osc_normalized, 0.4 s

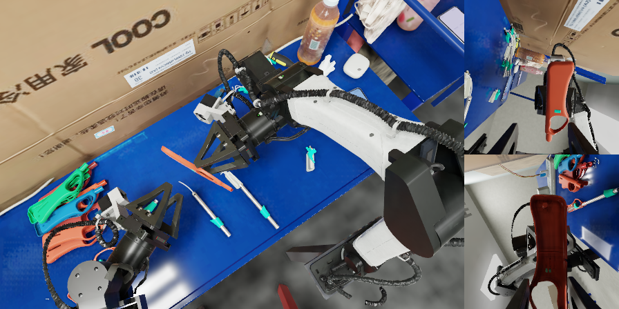R 294 -35 194, -9 98 -18, -21 -19 -96, 38. L 285 41 163, 48 -88 -4, 26 10 96, 51. Camera 145 0 742, 25 -15 -96, -51 -86 1

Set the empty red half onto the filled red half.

[0.000, 0.002, 0.002, 0.000, 0.000, 0.000, 0.29, 0.006, -0.014, 0.007, -0.017, 0.015, 0.021, -0.10]
